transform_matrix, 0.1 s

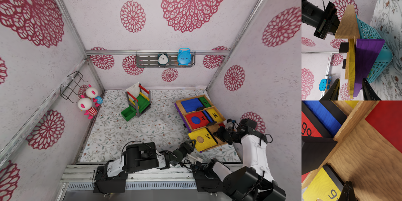R 198 -370 129, 45 22 -87, -45 -79 -43, 0. L 150 -215 121, 58 -82 0, 0 0 -100, 40. Camera -61 61 800, 64 0 -77, -1 -100 0
right matrix: 0.775 -0.447 0.447 0.198 -0.578 -0.787 0.215 -0.370 0.256 -0.426 -0.868 0.129; gripper: 0.000
left matrix: -0.818 0.005 0.576 0.150 -0.576 0.004 -0.818 -0.215 -0.006 -1.000 0.000 0.121; gripper: 0.040

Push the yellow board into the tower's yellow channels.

right matrix: 0.788 -0.473 0.394 0.186 -0.588 -0.768 0.255 -0.357 0.182 -0.433 -0.883 0.120
left matrix: -0.818 0.004 0.575 0.150 -0.575 0.001 -0.818 -0.215 -0.004 -1.000 0.002 0.122
